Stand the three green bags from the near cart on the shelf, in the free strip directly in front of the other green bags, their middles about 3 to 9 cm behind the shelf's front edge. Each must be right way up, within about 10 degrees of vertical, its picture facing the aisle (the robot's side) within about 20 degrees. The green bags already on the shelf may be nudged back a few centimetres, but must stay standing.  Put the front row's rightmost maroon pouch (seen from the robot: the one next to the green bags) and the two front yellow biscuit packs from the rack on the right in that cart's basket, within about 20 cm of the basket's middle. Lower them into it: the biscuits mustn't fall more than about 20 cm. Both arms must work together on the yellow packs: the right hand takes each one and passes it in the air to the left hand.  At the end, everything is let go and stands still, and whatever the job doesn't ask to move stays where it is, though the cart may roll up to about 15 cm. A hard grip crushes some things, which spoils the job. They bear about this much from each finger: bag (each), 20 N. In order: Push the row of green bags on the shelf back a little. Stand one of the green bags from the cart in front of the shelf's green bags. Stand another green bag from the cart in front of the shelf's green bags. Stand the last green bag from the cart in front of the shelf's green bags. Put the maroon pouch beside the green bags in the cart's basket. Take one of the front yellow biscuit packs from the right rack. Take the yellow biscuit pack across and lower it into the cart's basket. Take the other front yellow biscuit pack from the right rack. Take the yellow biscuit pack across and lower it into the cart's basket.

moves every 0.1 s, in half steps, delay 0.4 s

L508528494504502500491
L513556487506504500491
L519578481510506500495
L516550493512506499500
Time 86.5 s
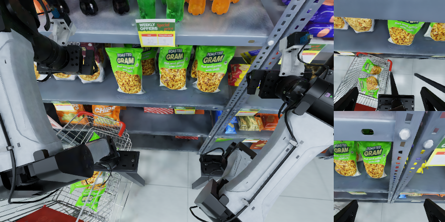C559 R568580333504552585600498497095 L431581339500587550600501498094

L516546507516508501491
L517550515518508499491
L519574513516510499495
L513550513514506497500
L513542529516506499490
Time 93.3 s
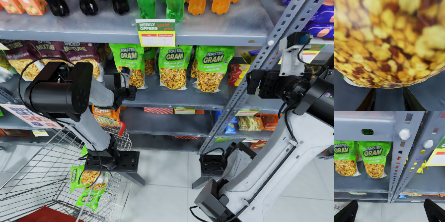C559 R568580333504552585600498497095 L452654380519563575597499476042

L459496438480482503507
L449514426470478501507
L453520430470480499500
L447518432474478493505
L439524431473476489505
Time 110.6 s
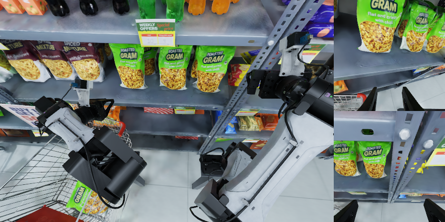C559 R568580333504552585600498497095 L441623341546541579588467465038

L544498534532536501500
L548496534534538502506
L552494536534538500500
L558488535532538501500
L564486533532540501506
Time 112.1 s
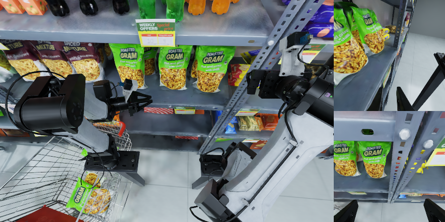C559 R568580333504552585600498497095 L482631346597511523524490403021

L560468543512492493500
L568472543510492492506
L584474540508494492500
L564476537504490492500
L564474539504486492506
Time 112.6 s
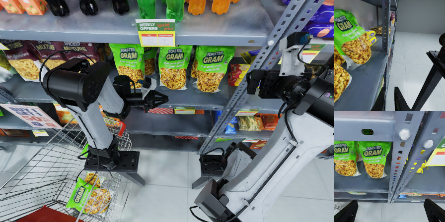C559 R568580333504552585600498497095 L499632348599509508508497400015

L570474541504484490500
L582476540502486490500
L566476537500486490506
L554472538500482490500
L548472538500482490500
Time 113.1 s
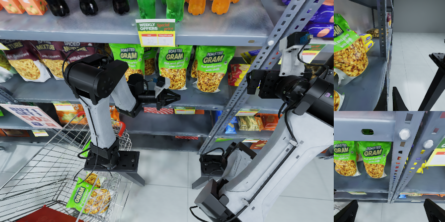C559 R568580333504552585600498497095 L512632349600508502502501400009

L548472534498482492506
L541474530498484492500
L533474531496484492500
L527480531494484492506
L525482529494484494500
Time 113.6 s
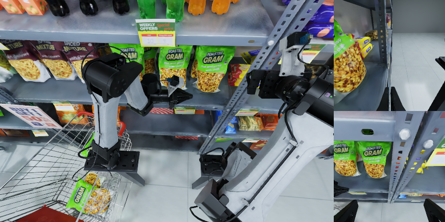C559 R568580333504552585600498497095 L524632351600507502501503400005

L523482527494484494500
L523480527494486494506
L523482527494486492500
L517482525492486494500
L511482524492486494500
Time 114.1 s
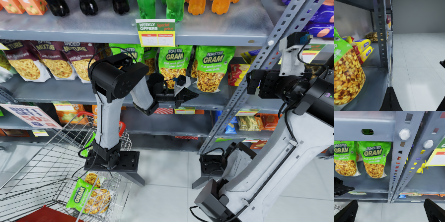C559 R568580333504552585600498497095 L531632351600506502502505400000

L507478524494486492500
L507476524494486492500
L507476524494486492500
L507476522494488492500
L505476520496490492500
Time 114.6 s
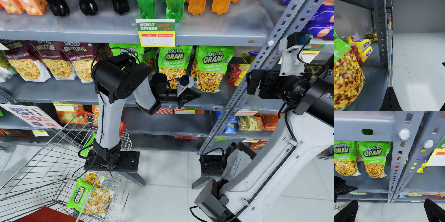C559 R568580333504552585600498497095 L534632352600506503502505400000

L503480514498492492500
L500484508500496494500
L500490504
L500496500
hold
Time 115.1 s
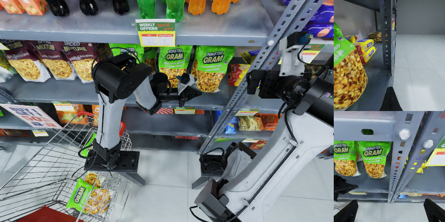C559 R568580333504552585600498497095 L534631354600505507507503400000

hold
hold
hold
L470502497492494502514
L440500497486488503507
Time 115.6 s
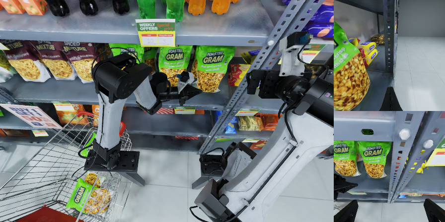C559 R568580333504552585600498497095 L534629355600503509509502400000

L414498494478484505500
L430484499486486501500
L432478503488486499505
L426488499482486499505
L410494496478484501500
L430490497482488499500
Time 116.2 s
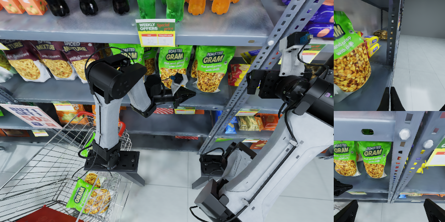C559 R568580333504552585600498497095 L526631354599506515515495401004

L434492495482490499505
L428502493478490499505
L412508494474486499500
L434504495480490499500
L438504491478492499506
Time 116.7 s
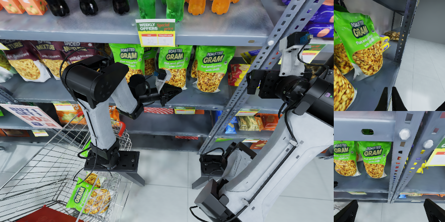C559 R568580333504552585600498497095 L512628357596507526526488404008

L431508487476490497506
L413510488472486497500
L435512487476490497500
L439512485476490495505
L435516483474488493505
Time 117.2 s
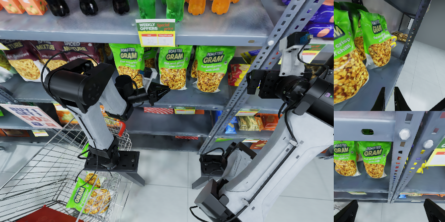C559 R568580333504552585600498497095 L498628359593508536536477410017

L417516484470484491500
L413512484471482489505
L417514480469482487505
L429518475469484487500
L431522473469484485505
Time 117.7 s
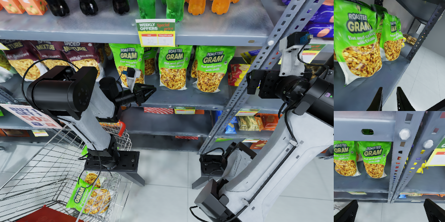C559 R568580333504552585600498497095 L482628360587511547548466419022

L429522473469482483505
L441524473471484483500
L443524471473482481506
L441524469473480479506
L451520472477484481500
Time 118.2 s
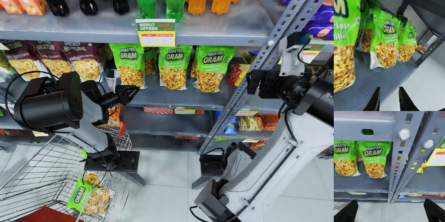C559 R568580333504552585600498497095 L465628361579512560558455432029

L449520472477482481505
L447522472477480479505
L455516478483484483500
L451514480483482483505
L447516478483478481505
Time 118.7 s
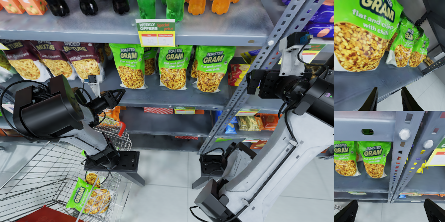C559 R568580333504552585600498497095 L448632360567515573565440453037

L457514480485482483500
L455520476485480481506
L451526476483478479505
L459524478485482481500
L459528476485480481505
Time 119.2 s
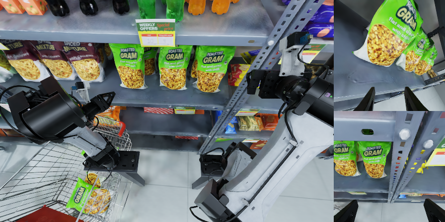C559 R568580333504552585600498497095 L434636357553519583566429474045

L455536474483478479505
L459532476483480481500
L457540474481478483505
L457546472481478483505
L461548470481478483500
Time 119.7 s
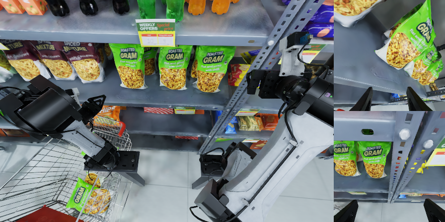C559 R568580333504552585600498497095 L423640354541522589562422491053

L463554468479478483506
L462556466479478485506
L464558466479480483500
L468566463479480483505
L470568461479480483505
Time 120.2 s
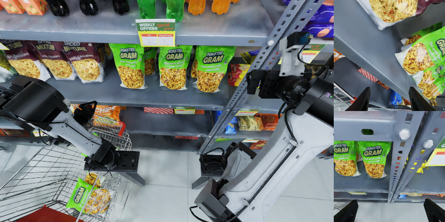C559 R568580333504552585600498497095 L411648350527529592554416511060

L472574459479480481500
L472576457479480483505
L474576459479482485505
L478576457479482485500
L491554468483488489500
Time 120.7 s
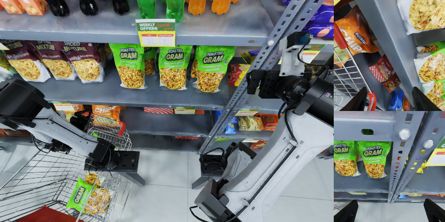C559 R568580333504552585600498497095 L403659345517538591544414527069

L493556468485488489505
L492562466483488489506
L488576458481484485500
L494558466485488487500
L494556466485488487505
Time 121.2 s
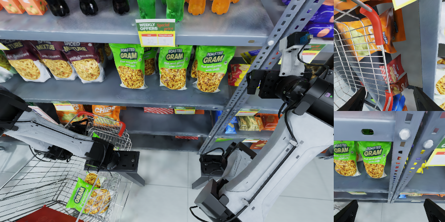C559 R568580333504552585600498497095 L395674337508549587530416545074

L496562464485488485505
L494576458483484481500
L505558468487488483500
L503556468487488483505
L498558466487486481505
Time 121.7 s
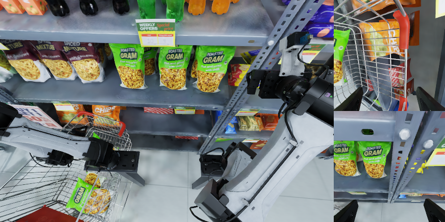C559 R568580333504552585600498497095 L389687331503558582522420556082

L492572460485482479500
L505554468489486478500
L505554470489486478506
L499556470489486480506
L488570464489482478500
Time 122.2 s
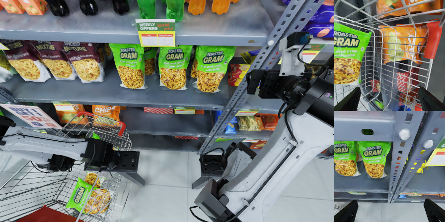C559 R568580333504552585600498497095 L384698326499564577515424563088

L503552472491486478500
L511558481493488480500
L520562491495490480500
L522570495497492480500
L526550497499494482500
